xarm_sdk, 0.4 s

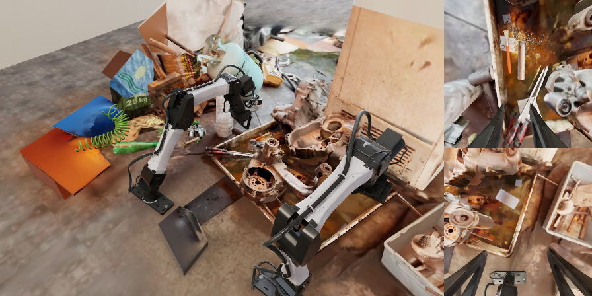R 273 -355 307, 48 1 -88, 2 -100 0, 92. L 479 195 147, 26 -21 -94, -37 -92 10, 37. Camera -419 -396 969, 58 47 -67, 63 -78 0
right.set_servo_cartesian([273.1, -354.7, 307.2, -180.0, -28.9, 1.0])
right.set_gripper_position(850)
left.set_servo_cartesian([478.9, 195.0, 147.0, 173.9, -18.3, -20.1])
left.set_gripper_position(343)

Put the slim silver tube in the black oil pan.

right.set_servo_cartesian([273.2, -354.6, 307.4, -180.0, -28.9, 1.0])
left.set_servo_cartesian([479.8, 196.7, 168.0, 173.4, -21.4, -20.8])
left.set_gripper_position(345)
